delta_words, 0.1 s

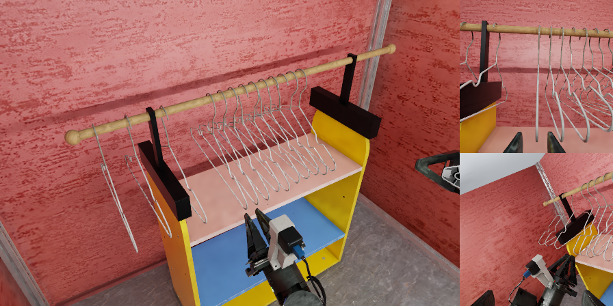R 298 323 403, -98 -18 11, 1 46 89, 70. L 29 458 445, -42 -47 78, 89 -4 45, 21. Camera 952, -2 57 82, 100 3 0

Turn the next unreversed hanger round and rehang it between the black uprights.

R right 0 open 1 L left 2 down 3 away 11 tipnear 1 cw 1 close 1
